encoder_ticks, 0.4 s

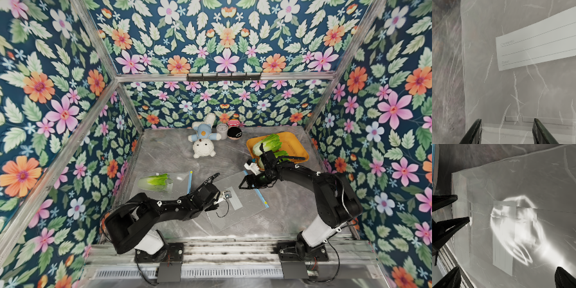R joints 20 96 54 -31 -40 8, 270 -90 77, -2 67 -74, 33 -69 -64, 83. L joints -50 85 28 9 -10 36, 244 66 39, 56 -37 -74, -83 -25 -50, 48. Camera -124 52 890, 64 1 -77, 0 -100 -1
2276,3140,2666,1697,1595,2136,83,1482,3013,2365,2146,1937,2455,48

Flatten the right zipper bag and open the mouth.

2294,3140,2601,1838,1605,2217,84,1487,3030,2349,2143,1955,2460,48
